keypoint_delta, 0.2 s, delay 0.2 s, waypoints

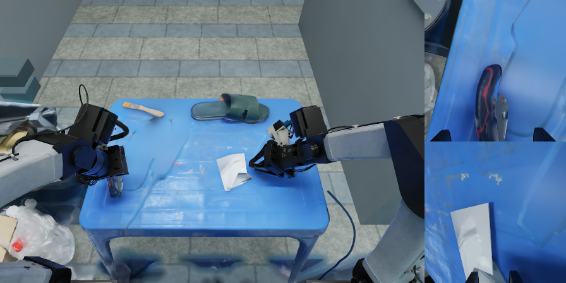R 118 664 407, -67 71 21, 72 69 -3, 25. L -258 610 368, -10 90 43, 97 -2 26, 64. Camera 692, 0 81 59, 100 0 0

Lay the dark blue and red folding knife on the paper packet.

R549463482493491504499499508 L495540508504507491495502492
